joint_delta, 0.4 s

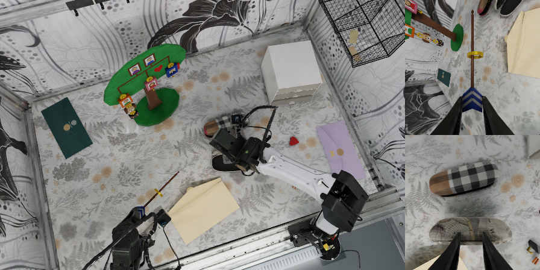R joints 38 102 76 -51 17 49, 323 -115 93, 35 -11 -93, -23 -97 2, 37. L joints -24 38 43 -51 -4 50, 205 232 191, 67 -19 -71, -72 -38 -58, 31. Camera 116 69 1112, 27 -9 -96, -31 -95 0

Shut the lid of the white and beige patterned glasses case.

R530485438540506529499 L500500500500500500469
